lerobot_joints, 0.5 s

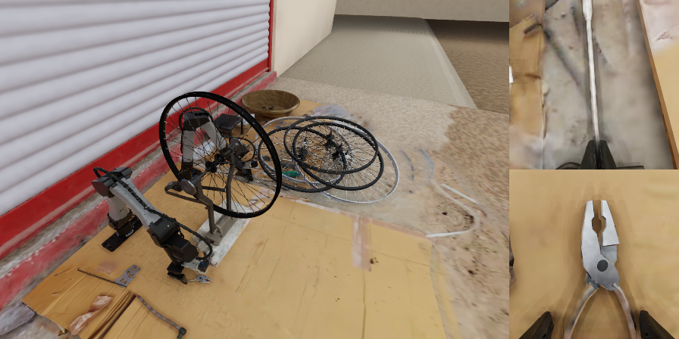R joints -4 110 69 -35 -3 -11, 395 -228 13, 25 3 -97, 13 -99 0, 73. L joints 41 103 39 9 23 31, 324 404 -7, 66 6 -75, 6 -100 -3, 6. Camera 837 -520 887, -37 70 -61, 88 47 0
{"right_j1.pos": -3.7, "right_j2.pos": 110.3, "right_j3.pos": 69.4, "right_j4.pos": -34.9, "right_j5.pos": -2.7, "right_j6.pos": -11.2, "right_grip.pos": 78, "left_j1.pos": 40.8, "left_j2.pos": 102.9, "left_j3.pos": 38.8, "left_j4.pos": 9.5, "left_j5.pos": 22.9, "left_j6.pos": 30.7, "left_grip.pos": 6}

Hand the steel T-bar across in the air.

{"right_j1.pos": -3.4, "right_j2.pos": 109.5, "right_j3.pos": 71.5, "right_j4.pos": -38.9, "right_j5.pos": -2.4, "right_j6.pos": -11.0, "right_grip.pos": 78, "left_j1.pos": 41.5, "left_j2.pos": 99.1, "left_j3.pos": 39.9, "left_j4.pos": 2.0, "left_j5.pos": 22.8, "left_j6.pos": 30.7, "left_grip.pos": 0}
